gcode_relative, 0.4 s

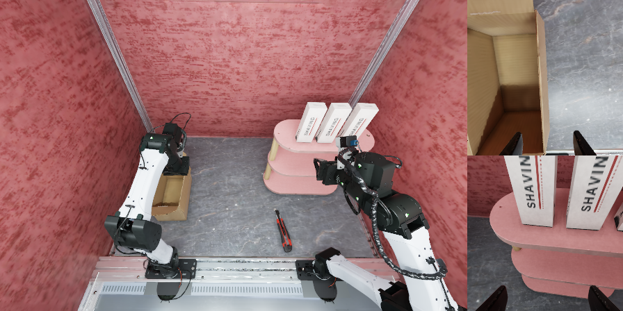R 252 -247 410, 90 10 -41, 11 -99 0, 70. L 302 272 254, 23 -1 -97, 0 -100 1, 43. Camera -128 61 899, 63 0 -78, 1 -100 1

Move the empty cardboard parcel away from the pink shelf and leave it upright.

M2
